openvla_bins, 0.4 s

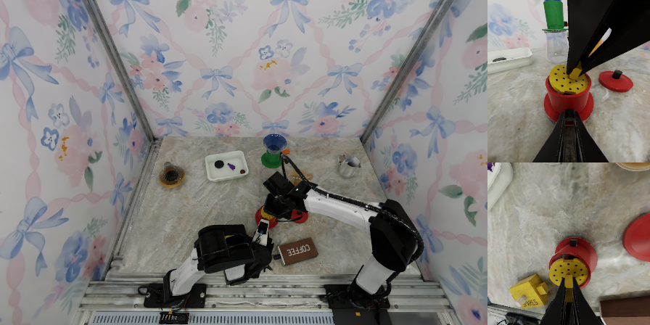R 105 191 869, -25 39 88, 91 40 9, 9. L 82 259 884, 30 -58 76, 95 24 -19, 13. Camera 879, 1 -63 -78

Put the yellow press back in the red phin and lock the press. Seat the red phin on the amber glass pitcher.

127 133 135 122 132 125 0 128 128 128 128 128 128 0
